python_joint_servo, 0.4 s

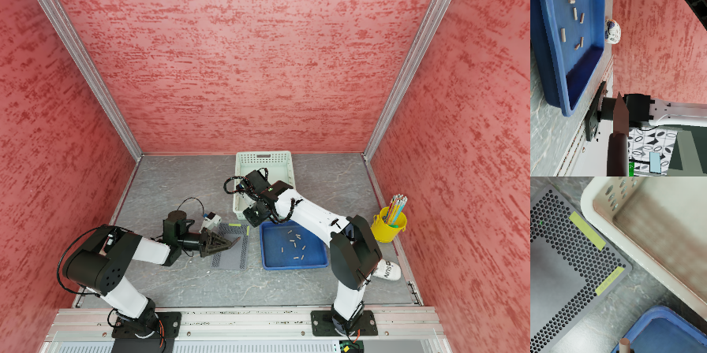R joints 42 102 84 -50 -1 -1, 313 -25 130, 28 26 -92, 68 -73 0, 3. L joints -18 95 22 46 74 -65, 216 65 105, -7 -99 -13, 1 -13 99, 10. Camera -133 -58 888, 64 -1 -77, -1 -100 0
right.servo_j([0.725, 1.784, 1.471, -0.864, -0.014, -0.023])
right.gripper.move(0.003)
left.servo_j([-0.311, 1.661, 0.387, 0.800, 1.295, -1.133])
left.gripper.move(0.010)

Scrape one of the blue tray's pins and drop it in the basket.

right.servo_j([0.603, 1.982, 1.743, -0.978, -0.032, 0.068])
right.gripper.move(0.000)
left.servo_j([-0.310, 1.664, 0.388, 0.799, 1.278, -1.130])
left.gripper.move(0.000)
